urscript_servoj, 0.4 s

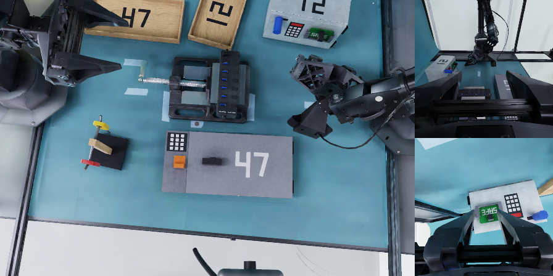R joints 15 -1 47 -47 70 -33, 81 -225 95, 71 -5 -70, 21 97 15, 35. L joints -1 -53 68 -1 -15 0, -5 176 297, -1 -100 -2, -100 1 2, 70. Camera -250 14 790, 20 1 -98, 8 -100 1
servoj([0.2585, -0.0210, 0.8257, -0.8132, 1.2183, -0.5720]) # right
rq_move(127) # right
servoj([-0.0166, -0.9335, 1.1894, -0.0174, -0.2547, -0.0066]) # left
rq_move(0) # left

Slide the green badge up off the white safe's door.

servoj([0.3020, 0.0760, 0.7769, -0.9147, 1.4074, -0.6389]) # right
rq_move(133) # right
